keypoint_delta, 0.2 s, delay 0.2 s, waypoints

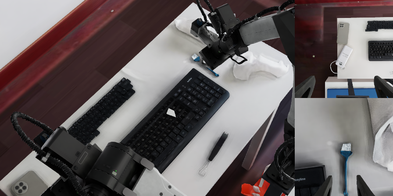R 185 1159 893, -30 89 33, 73 -1 68, 39. L -142 849 350, -37 88 30, 65 2 76, 94. Camera 1204, 0 84 54, 100 0 0

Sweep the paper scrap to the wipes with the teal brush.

R500511505500498503493500497
